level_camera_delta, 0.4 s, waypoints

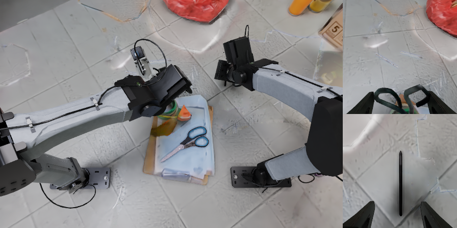R 219 642 386, 10 83 54, 98 2 -21, 67. L -72 541 308, -17 63 76, 94 -14 32, 74. Camera 705, 0 95 32, 100 0 0

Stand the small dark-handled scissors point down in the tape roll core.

R504545499495499499501 L513533493494504509496
